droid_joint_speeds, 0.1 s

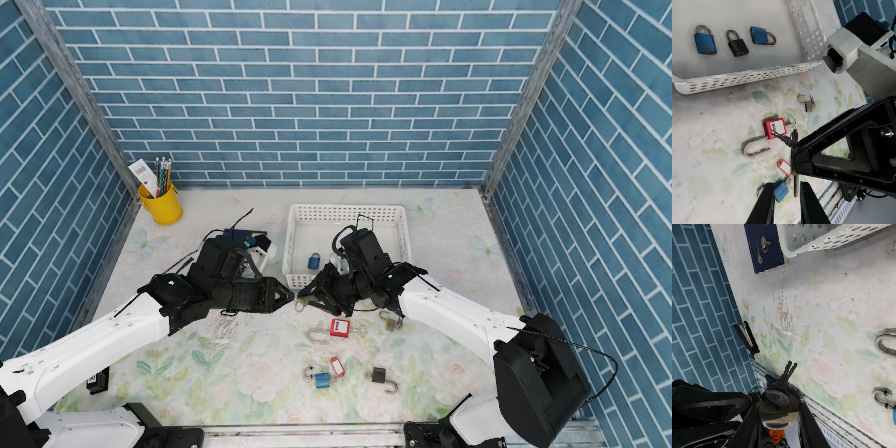R joints 36 82 54 -18 -33 67, 251 -4 172, 14 78 -61, -23 -57 -79, 29. L joints -38 73 53 -25 20 -34, 244 40 192, 32 -68 -66, -34 -73 59, 19. Camera -130 -51 868, 64 -2 -77, -1 -100 1

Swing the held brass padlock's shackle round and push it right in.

[0.15, 0.12, 0.35, -0.49, 0.33, -1.77, 1.00, 0.05, 0.13, 0.16, -0.05, 0.02, -0.03, 0.79]
